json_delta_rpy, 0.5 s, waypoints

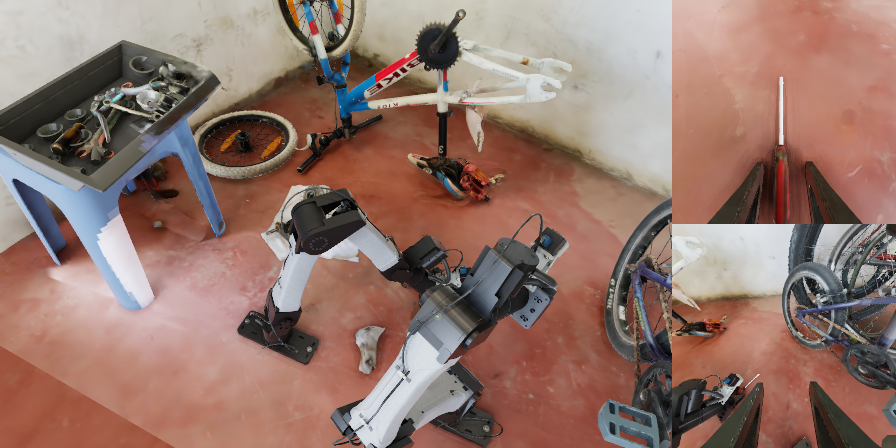R 107 -268 386, 81 -44 -39, -47 -88 1, 45. L 269 -143 14, 24 -65 -72, -93 -36 1, 40. Camera -431 -162 983, 62 30 -72, 43 -90 -1

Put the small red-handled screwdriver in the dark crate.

{"right": {"position": {"x": 0.0, "y": 0.0, "z": 0.2}, "rotation": {"roll": 0.0, "pitch": -0.1, "yaw": 0.0}}, "left": {"position": {"x": 1.1, "y": 1.1, "z": -0.2}, "rotation": {"roll": 0.3, "pitch": -0.1, "yaw": 0.1}, "grip": 0.00}}
